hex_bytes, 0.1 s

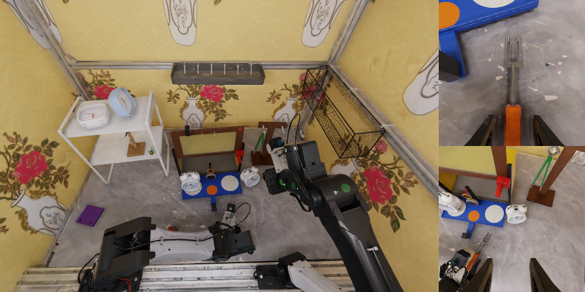R 169 505 309, -18 76 62, 96 -1 29, 40. L 40 780 235, 13 77 62, 97 2 -23, 45. Camera 801, 1 76 65, 100 -1 0

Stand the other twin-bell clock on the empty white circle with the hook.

8008008008008008009168207E576F81580B808837
